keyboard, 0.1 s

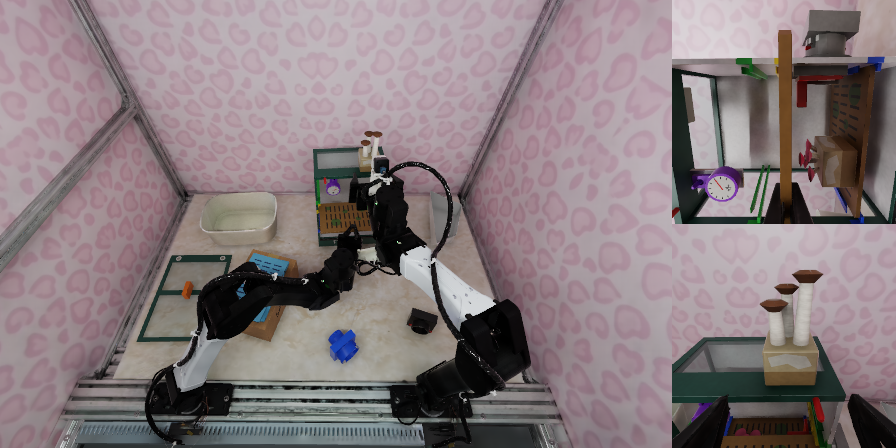R 97 521 600, -8 1 100, 100 0 8, 87. L 53 694 564, 18 -1 98, 0 100 1, 6. Camera 880, 0 77 64, 100 0 0

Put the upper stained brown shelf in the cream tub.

L> d1 f1 s5 x6
